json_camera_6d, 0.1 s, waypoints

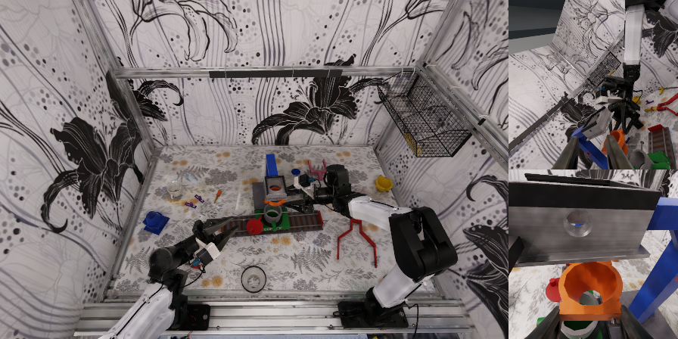R 114 97 847, -96 8 27, 10 -80 59, 53. L -60 150 655, 87 -50 1, 48 85 20, 27. Camera 897, -1 -64 -77
{"right": {"position": [0.114, 0.097, 0.847], "rotation": [-0.264, -0.590, -0.763, 0.101, -0.804, 0.587], "gripper": 0.053}, "left": {"position": [-0.060, 0.150, 0.655], "rotation": [0.107, 0.172, -0.979, 0.485, 0.851, 0.202], "gripper": 0.027}}

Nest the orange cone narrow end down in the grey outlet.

{"right": {"position": [0.110, 0.118, 0.855], "rotation": [-0.265, -0.634, -0.726, 0.057, -0.762, 0.645], "gripper": 0.013}, "left": {"position": [-0.060, 0.150, 0.655], "rotation": [0.108, 0.171, -0.979, 0.485, 0.851, 0.202], "gripper": 0.028}}
